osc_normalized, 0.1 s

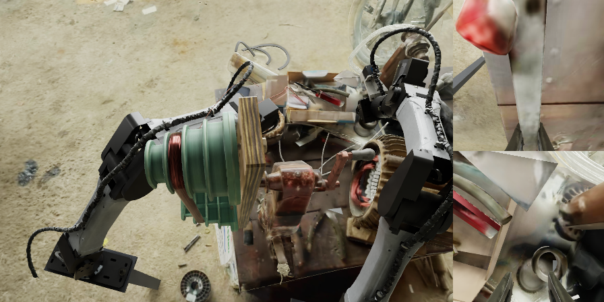R 580 -321 79, 51 13 -85, 44 -89 13, 38. L 328 -1 31, -9 -5 -99, 38 -93 1, 17. Camera -10 -48 790, 45 11 -89, 24 -97 0

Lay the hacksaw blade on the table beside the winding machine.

[0.003, 0.000, -0.017, 0.004, 0.004, -0.002, 0.19, -0.001, -0.002, -0.012, 0.006, 0.002, -0.004, 1.00]
